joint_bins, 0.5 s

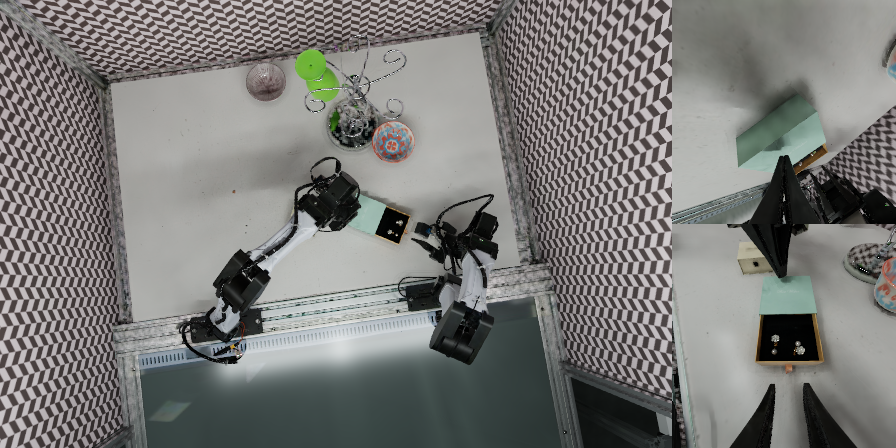R joints -32 61 22 -51 -50 -90, 170 -257 55, 39 65 -65, 85 -53 -1, 28. L joints -51 117 87 -38 17 -84, 258 -92 58, -1 -46 -89, 50 -77 39, 2. Camera 82 -18 1495, 10 -1 -99, -14 -99 0

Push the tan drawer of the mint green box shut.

156 135 105 190 130 171 77 128 129 126 130 128 128 4
